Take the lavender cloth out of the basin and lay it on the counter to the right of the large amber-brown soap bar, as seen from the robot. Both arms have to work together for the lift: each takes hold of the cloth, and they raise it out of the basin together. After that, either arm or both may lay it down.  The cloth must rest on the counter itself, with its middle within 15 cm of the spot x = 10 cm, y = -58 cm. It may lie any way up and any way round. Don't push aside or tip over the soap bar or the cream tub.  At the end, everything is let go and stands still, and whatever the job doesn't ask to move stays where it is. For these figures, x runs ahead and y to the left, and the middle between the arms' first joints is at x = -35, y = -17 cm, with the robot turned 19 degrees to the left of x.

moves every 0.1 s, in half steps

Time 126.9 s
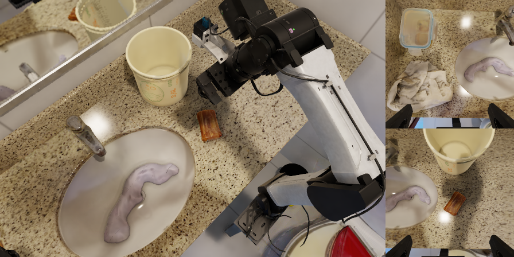C565 R515623345466588532573503569094 L417623247468588535570497571094

R487520491501492496500 L510520512497504500500
R471538482501484493500 L518540525493510502500
R460556472504476490500 L527560536487514502500
R453556471507474490500 L529560540487514505500
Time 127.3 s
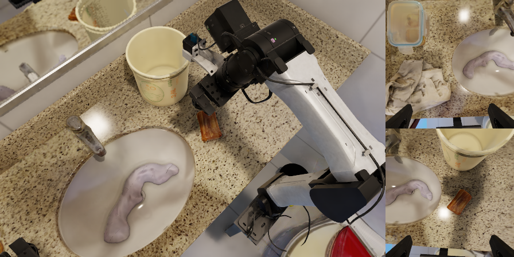C565 R510631341468591526567502575094 L421632251473590533576499565094

R459544476512476492500 L521548533490510508500
R458542481512476492500 L519548533492508509500
R457544482514474491500 L519550533492508509500
R457546482512474492500 L520550534492510509500
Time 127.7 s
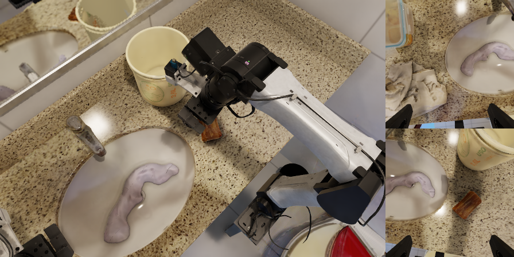C565 R503641336470592523555497583094 L426642257475592529582504558094

R455550481512472492500 L519552536492510509500
R455554481512472490500 L517556537492510509500
R455550484511472491500 L514554535490510508500
R454556485511472488500 L516560536489510506500
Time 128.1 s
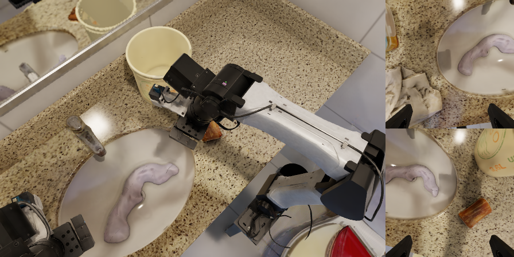C565 R497650331471593521542492591094 L431652263476593526586508550094

R454562485511472488500 L515566538488510508500
R458560484509472490500 L516564533489510506500
R458562484509470490500 L516566533487510505500
R458562486509470490500 L513568533489512506500
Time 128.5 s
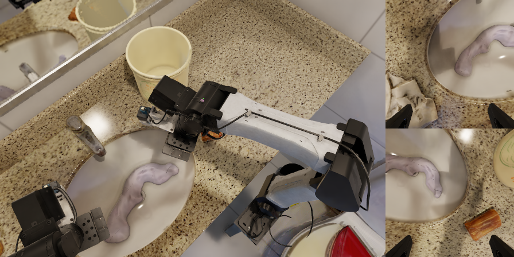C565 R491661327474595519527488595094 L435663268477595522590513541094

R460558488509472490500 L511562532489510506500
R463564488508470488500 L513568528486512506500
R464566486509468487500 L511570529486514506500
R470558489508470488500 L510564522489512506500
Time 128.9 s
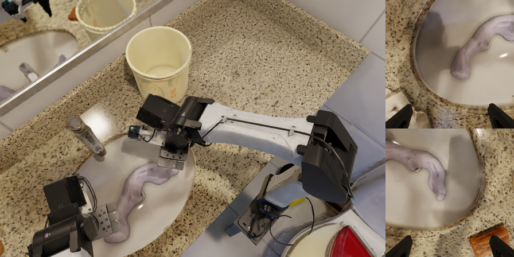C565 R485672323478596517512485598094 L438674273477596517593516533094

R473564489508468488500 L509570519486514506500
R474566490508466488500 L507570520486516506500
R480560492508470488500 L506562517486516506500
R483558492508470488500 L503562511486516506500
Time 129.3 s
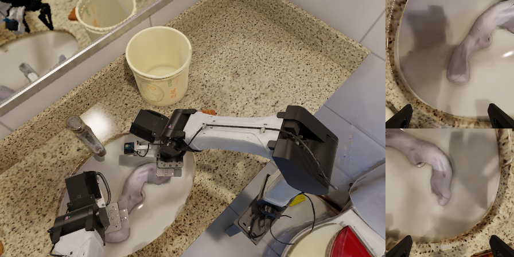C565 R482682321481597516497483599094 L440685276478597513595519525094

R486550495507472490500 L502552507489514506500
R487546496507474490500 L502548507489514506500
R491542495505478491500 L503544503489512503500
R496528496504482493500 L501532501492510503500
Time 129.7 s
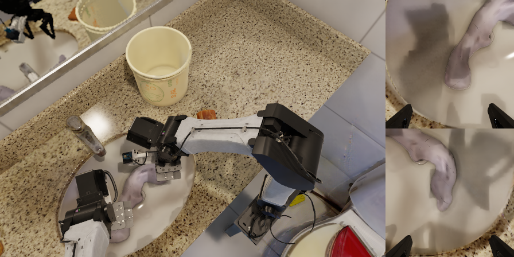C565 R480689321483597516486482597094 L441691278477597511596520519094

R498524496504486493500 L500526497492508503500
R499522499504486493500 L501524496492508503500
R501526496502488491500 L503526494489508503500
R504526496502488491500 L504530490489508503500
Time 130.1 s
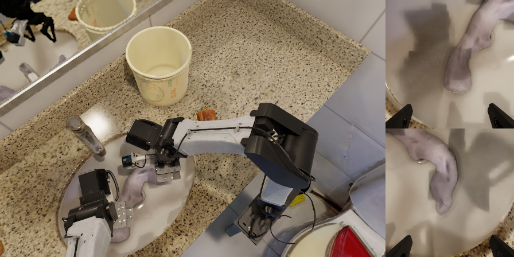C565 R479691321483597516481481596094 L441694279477597511596521516094

R505526494502488491500 L504528490489506503500
R505526494502488491500 L504526490489506503500
R504522496502488491500 L502522491490506502500
R505516494501492493500 L501516490490504502500
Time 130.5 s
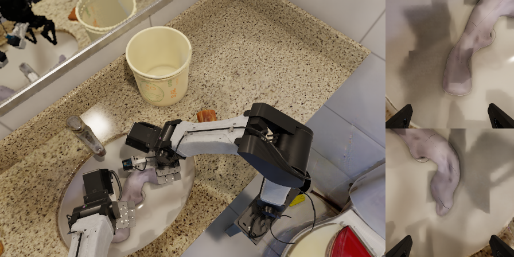C565 R478694320483597516477480595094 L441697279477597509597522513094

R507512495501494493500 L499512489492502500500
R507508495501496493500 L501510487492502500500
R508508494501496493500 L501510487493502502500
R508508494501496493500 L501508487493502502500
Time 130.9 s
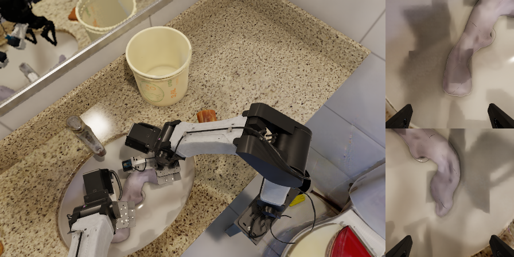C565 R478694320484597516475480595094 L441697279477597509597522512094

R508508497500496494500 L501508487493502502500
R508506497 L502508489492500500500
R507504498 L501506490494500500500
R507502498 L502504491
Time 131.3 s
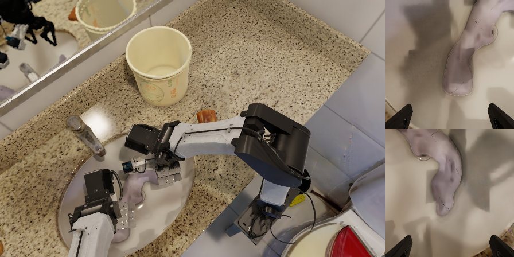C565 R479695320485597516474480594094 L441698279476597508597523512094

R506502500 L501500496
hold
hold
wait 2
R501530501 L503528500
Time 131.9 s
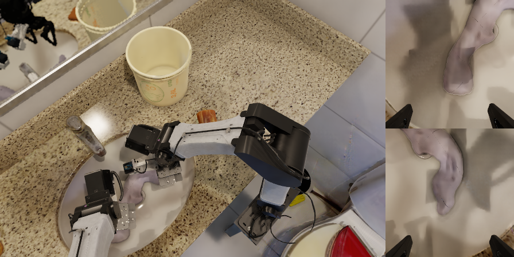C565 R479695320486598516473481594094 L441699278476597507597523511094

R501558501 L506558500
R499582501500498500500 L504584501500498497500
R489586506 L500594508
R476578511505496510500 L495586520508496500500
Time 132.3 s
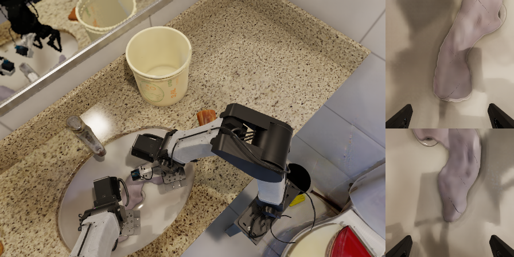C565 R483709318492599514471484594094 L443711274478598501597522509094

R471548511505496513500 L493556526513496501500
R467538516505498515500 L489546530514496502500
R465532517505498515500 L486542530514496502500
R471538517503500511500 L486546525510496501500
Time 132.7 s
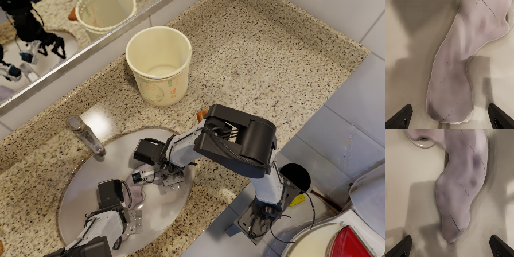C565 R481717319489598515470482594094 L442720276477597504597523510094

R478538512502500507500 L488546516508496500500
R479526511502500507500 L489534515508496500500
R478518512502500510500 L488526516508496500500
R477512514502500510500 L487522515507496498500
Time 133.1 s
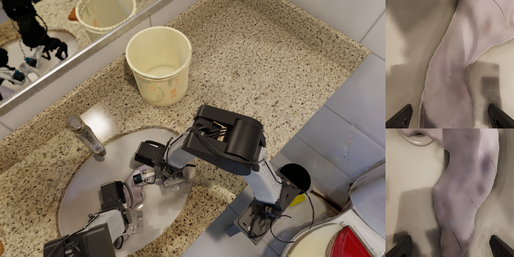C565 R480722320488598515470482594094 L442725277477597504597523510094

R479514511502500507500 L488522513506498500500
R483514509500500506500 L486522512
R481514509500500506500 L487520515506498500500
R483514509 L487520515506498500500
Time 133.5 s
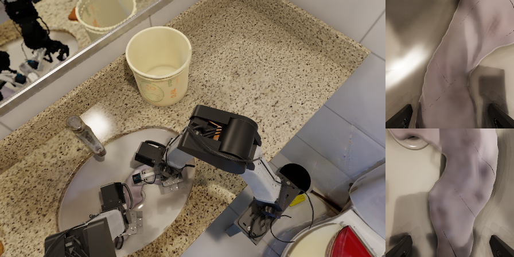C565 R479725321486598516470481594094 L441728276477597504597523511094

R485510508 L488514516506498500500
R490506505 L489508515506498500500
R496504504 L489504515506498500500
R496502504 L491502513
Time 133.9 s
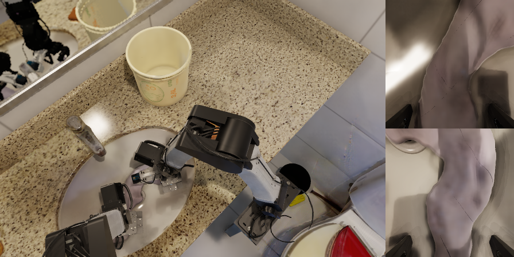C565 R478725321485598516471480594094 L441729277477597504597523511094

R497504503 L491502513
R497504503 L491502513
R497502503 L492502512
L496502510
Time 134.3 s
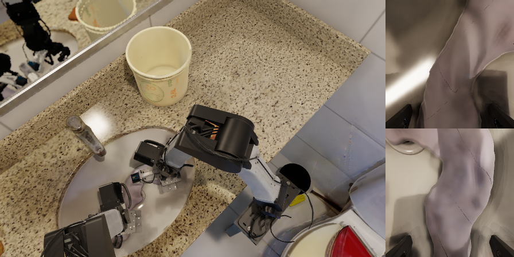C565 R477726322485598516471480594094 L440729277476597505597523512094

L499500507
L502500504
hold
hold
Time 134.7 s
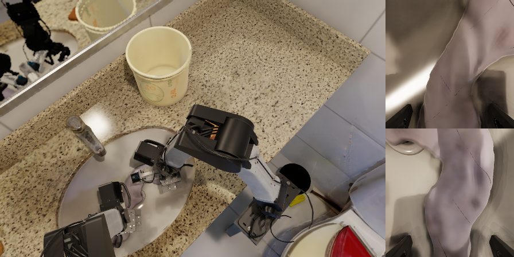C565 R477726322485598516471480594094 L440729278477597506597522512094

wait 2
R500504500501500501495 L500506500500500500495
R500510500501500501495 L500510500500500500495
R500514500500500500490 L500514500500500500490
R503516500500500500490 L500514500500500500490
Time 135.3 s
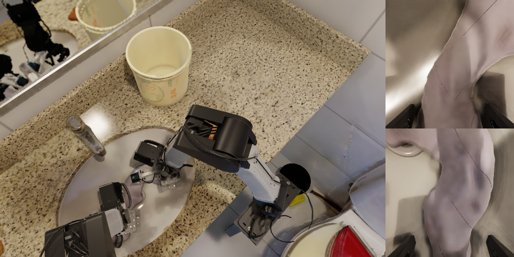C565 R477727322484597516471480594084 L440731278477597506597522512084

R504516498501500499490 L500512500500500500490
R507514498501500499490 L500512500500500500490
R510514498500500497490 L501512496499500499490
R511514499501500496490 L504512496499500499490
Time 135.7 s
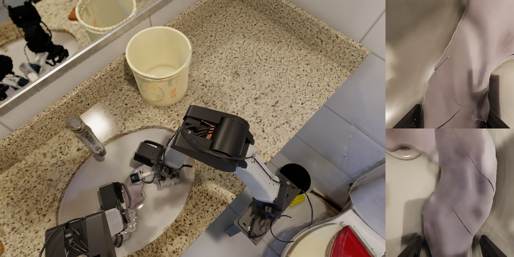C565 R476728322483597516471480594069 L440731279477597507597522512072

R511514499501500496490 L501512496499500499490
R513514498501500496490 L501514496499500499490
R514512497501500496490 L501512496499498501490
R515512495500500494490 L500512494499498501495
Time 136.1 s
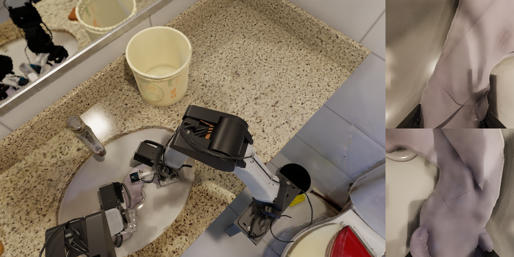C565 R475728323482597517472479594058 L440732279478597507597522511068

R517510494500500494490 L500512494499498501495
R517510494498500493490 L500512494499498501495
R518510492498500493495 L500512494499498501505
R518510492498500493495 L500512494
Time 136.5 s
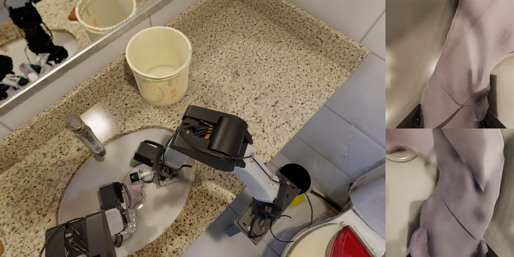C565 R475729323482597517472479594057 L440732279478597507597522511068

R518510492498500493495 L500512494
R518508492498500493505 L500512494
R518508495498500493500 L500512494
R522492493498500493500 L505496494
R528476493498500493500 L510480495
R536444490498500493500 L520448493497498500500
R545414489498502493500 L524418492
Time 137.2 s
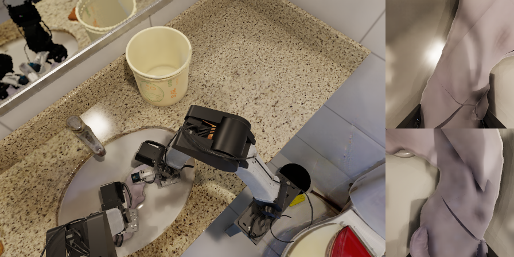C565 R478726322484597516472480594057 L442730279480598506598520509068

R549378491500502494500 L531384493501496501500
R540352501504502498500 L527362497504494504500
R545344504507502501500 L534358498507492504500
R554346503508502500500 L542364498507492504500
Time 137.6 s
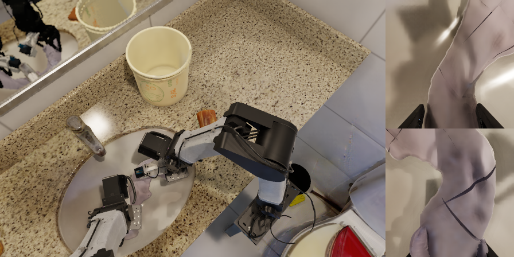C565 R485707321486597517473479594057 L448710281480597511598519508064

R564352507511502497500 L548372503507492504505
R559350513516502501500 L560380503507494501500
R555346520520500505505 L564388504510494501505
R549340526523500507500 L564392507513494501505
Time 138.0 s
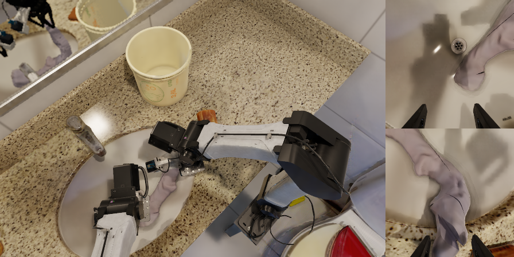C565 R497688321491597523472476593050 L458693285480596518598518509058

R551338530527500509505 L564394513516494501500
R555342531530500508505 L565394518518494501505
R561346531533500508500 L565396524524494500500
R565346532533500508505 L566396525526492502505
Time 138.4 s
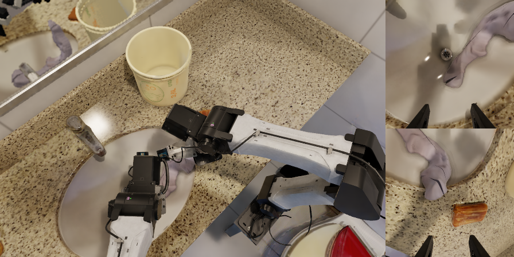C565 R508668325492594534473465590044 L469678290482594528598516509052

R568346535536500508500 L568398529528492501505
R571344535537500510505 L567398534530492500500
R572346533539500508505 L565398535533492500505
R574346532540498509500 L564398537534492501500
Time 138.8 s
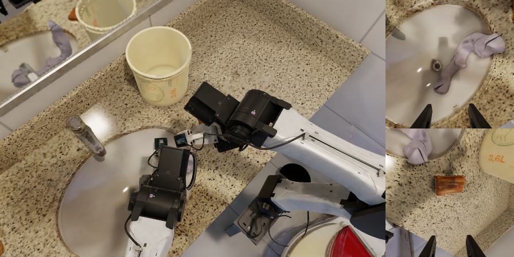C565 R519648330494588547473453584037 L482666297483590540599514510045

R575348533541498508505 L564396539535492500505
R577348532541496508500 L564398542537492501505
R577348532544496508505 L563404544535492500500
R574348529544494508505 L563412544534492501505
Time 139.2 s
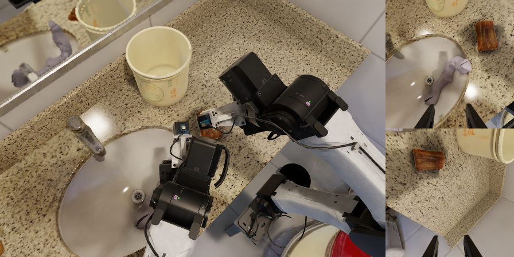C565 R533629335496580559475442577031 L495651304485582556599510511039

R562362524541492508500 L554428538528492501500
R548374519539490508505 L544436535526490502505
R519408509532486510500 L522454523520490502505
R497434503525484512505 L505468513514490502500
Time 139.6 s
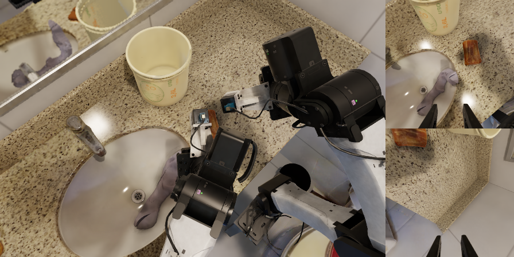C565 R543618338500574567474435572025 L503644309485576563599509512032

R487448499520486513505 L494480503509492502505
R486448501521490516500 L494482503507494501500
R487448499522492517505 L497484503507496501505
R489446501525494517500 L497484503507496501505
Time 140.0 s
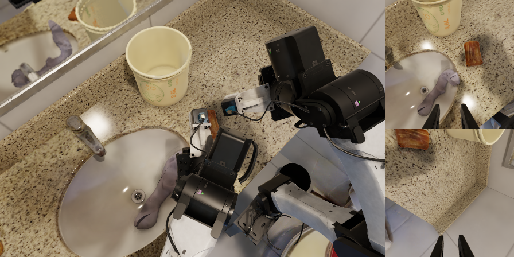C565 R542617338496574567471435570018 L502643310483575564598510514026

R490452502522496515505 L499484501507496501500
R492462506518498513505 L500486503506498500505
R493478507509500508500 L501486501
R495492506504500504505 L501490501504500498505
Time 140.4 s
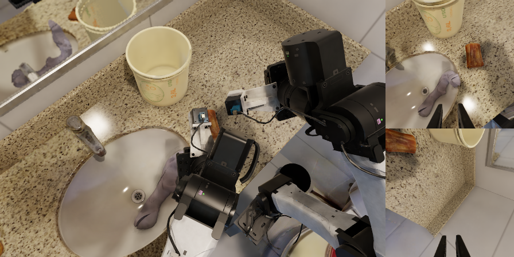C565 R542611337490567574475426563012 L502642310482574565598510516020

R496502507 L501492501501500499505
R499504504500502500505 L500494500
R500506503499502499505 L501496499501500499505
R501506501
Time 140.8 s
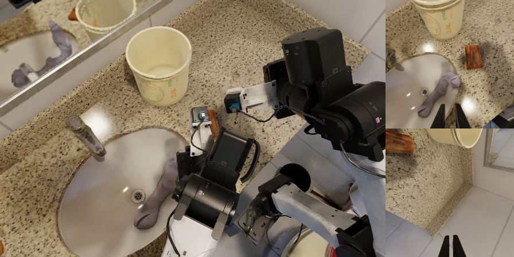C565 R541610338490566574475426562006 L502641310482573566598510516013

R503508500497502500505 L500500497500500500505
R501506499 L500500497500500500505
R501506499499500499505
R501504499499502499505 L500502497500500500505
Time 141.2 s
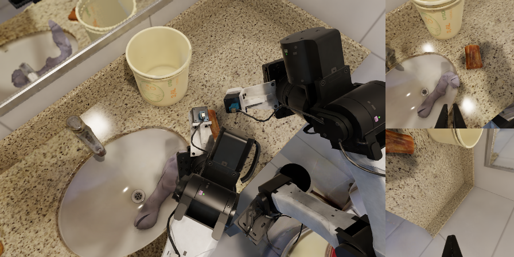C565 R541611338490566574475426563000 L502641310482573566598510516007

R501504499
R503502497500502500505 L499500499500500500505
L499502499500500500505
hold
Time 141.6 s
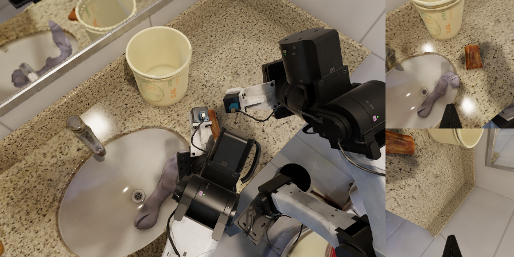C565 R541611338490567574476426563000 L502641310482573566598509516001

L499502499500500500505
hold
hold
hold
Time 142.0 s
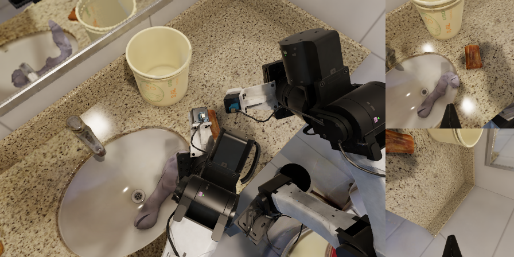C565 R541611338490566574476426563000 L502641310482573566598509516000

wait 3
R496510499494502503540 L491506495499500499540
R491518498490506505540 L484512491497502497540
R483534495483514509540 L471520482496504496540
R476546494478520512540 L465522479494506492540
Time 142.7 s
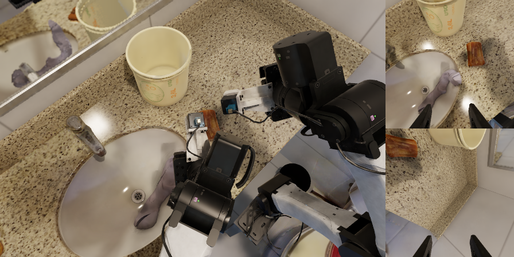C565 R539613337490569571479428567057 L499644307483574565598509516057

R473558494472526515540 L456528474492508490540
R474562493470532518528 L456530474492510488528
R474564490467536521512 L459536471492512488513
R474564487469538523500 L460536472491514486505
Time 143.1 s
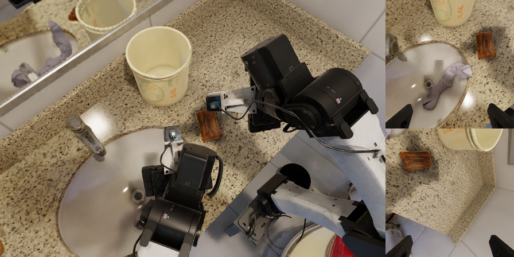C565 R534623336493579561493439579094 L490649301486578562599505516094

R472564486467538524500 L463536472491516486500
R468566485467536524500 L462534473491516486500
R464564483466534526500 L463536472491516486500
R461564481464532527500 L463536472492516485500
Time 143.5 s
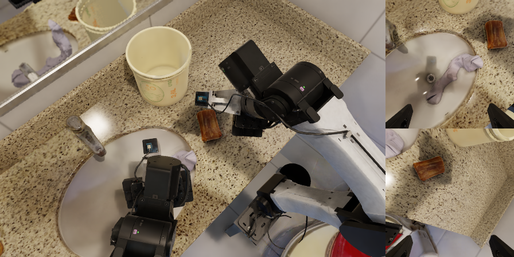C565 R530633335496587548512452587094 L480655296492581558599500514094

R458564481464532527500 L465538471492518485500
R454564482466532529500 L465536471494518486500
R451562485466532529500 L466536472494520486500
R448562485466532529500 L468534473494520486500
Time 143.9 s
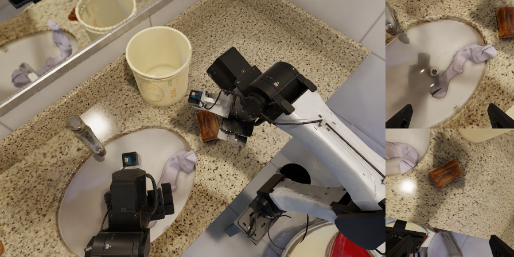C565 R525644333494594534530469590094 L471661290498584554599495512094

R448562485466532529500 L466536472492520485500
R448562485466532531500 L467536470492520485500
R448560485466532531500 L467536470494520483500
R450554487467530530500 L472532472495520485500
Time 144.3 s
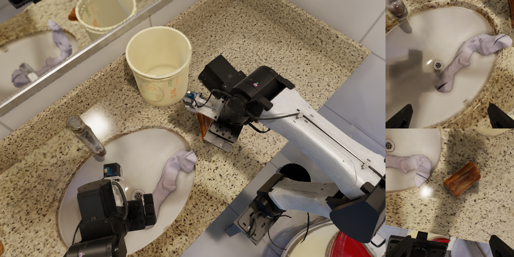C565 R520654330488597520546487588094 L462667284503586551599490510094

R459538492476522524500 L486524479497520489500
R463532493478520521500 L492522482497520489500
R469526493481518521500 L496522483495518487500
R471528493481516518500 L492524482495514487500
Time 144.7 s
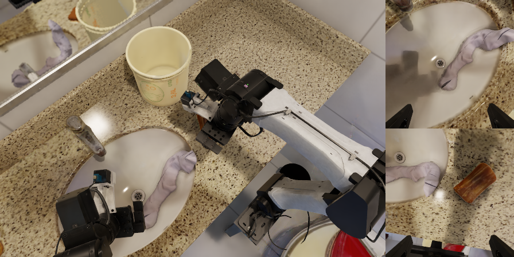C565 R516660329482597513556499583094 L457668282507586551599488506094

R476526494481514515500 L495526482492512488500
R479518497486510512500 L505526486492512488500
R481514497488508510500 L506524487492512488500
R483514495488506510500 L508524485492510488500
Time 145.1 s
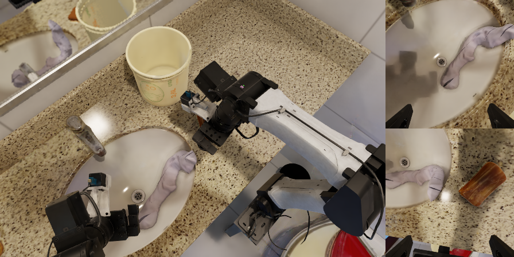C565 R514662329479597509560505580094 L455670281509586550599487504094

R483516495488506510500 L503524484491510486500
R484518494486508509500 L503526484490510488500
R484516494488506510500 L503526484491510486500
R487510496490504508500 L509520490492508488500
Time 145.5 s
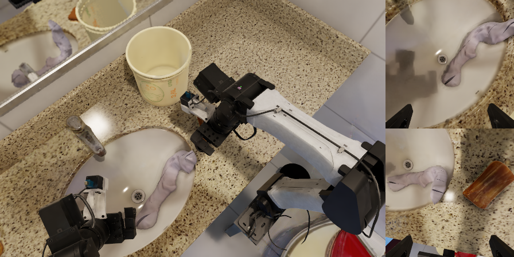C565 R513665328476597507562510578094 L453671279511587548599486503094

R490506496492502506500 L512514492494508489500
R491502498493502505500 L515514495494508489500
R494502497493502505500 L515514495494506489500
R494502497493500505500 L515512495494506489500
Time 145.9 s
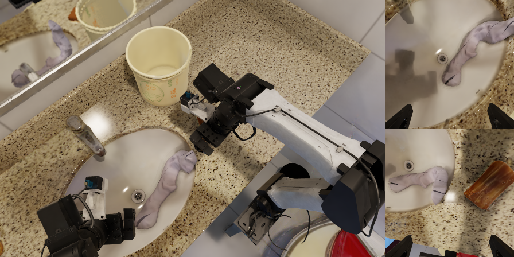C565 R512665328476597506563511577094 L453672279512587548599485503094

R494502497493500505500 L515512495495506490500
R494502497 L513510495497504492500
R496500499 L507504498498504493500
L504502498
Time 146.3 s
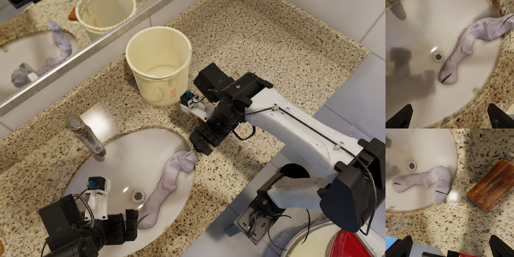C565 R512665328474597503563514576094 L455673278516587546598481501094

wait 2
L497496503
L497496503
L497496503
L497496503
L497496503
L497496503
L497496503
